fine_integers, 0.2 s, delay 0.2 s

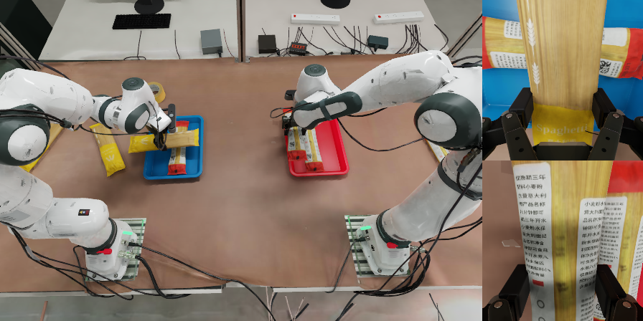R 434 -228 85, -2 2 -100, 0 -100 -2, 63. L 409 355 85, -1 0 -100, -100 -9 1, 67. Camera -184 5 1073, 44 1 -90, -2 -100 -2
43395,-22806,8535,-31166,23,316,6283,40861,35546,8514,23145,-21133,-66,6695

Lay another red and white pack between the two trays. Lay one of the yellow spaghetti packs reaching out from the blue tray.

44314,-9281,8184,-31436,36,-17,2295,41753,25214,9019,22163,-22283,-16,2670
